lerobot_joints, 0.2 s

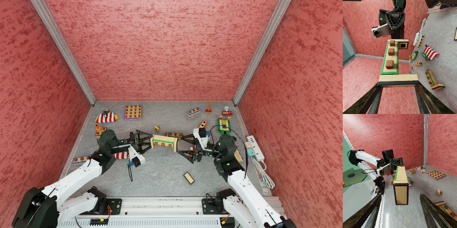R joints 15 48 30 17 -62 10, 197 -94 283, 21 98 -2, 96 -21 -19, 78. L joints -26 63 32 28 52 82, 231 49 263, 22 -97 -3, -17 -1 -98, 63. Camera -122 -36 893, 63 -1 -77, -1 -100 1
{"right_j1.pos": 15.4, "right_j2.pos": 47.9, "right_j3.pos": 29.7, "right_j4.pos": 16.7, "right_j5.pos": -62.1, "right_j6.pos": 9.9, "right_grip.pos": 84, "left_j1.pos": -25.6, "left_j2.pos": 63.2, "left_j3.pos": 31.6, "left_j4.pos": 28.5, "left_j5.pos": 51.6, "left_j6.pos": 82.4, "left_grip.pos": 68}

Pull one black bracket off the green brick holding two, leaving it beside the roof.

{"right_j1.pos": 18.5, "right_j2.pos": 48.6, "right_j3.pos": 31.1, "right_j4.pos": 15.2, "right_j5.pos": -59.0, "right_j6.pos": 8.4, "right_grip.pos": 84, "left_j1.pos": -25.6, "left_j2.pos": 63.2, "left_j3.pos": 31.6, "left_j4.pos": 28.5, "left_j5.pos": 51.6, "left_j6.pos": 82.4, "left_grip.pos": 53}
